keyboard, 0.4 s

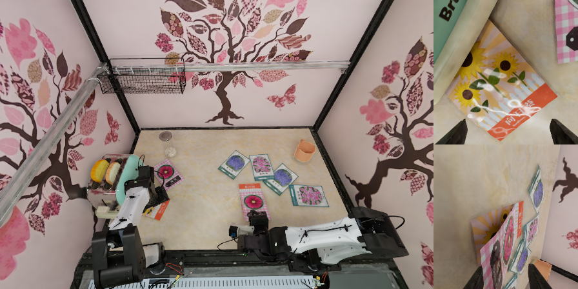R 146 794 279, -12 59 80, -3 -81 59, 45. L -287 821 354, -13 97 21, 86 1 51, 83. Camera 881, 0 76 65, 100 1 0

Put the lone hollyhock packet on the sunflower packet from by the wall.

-
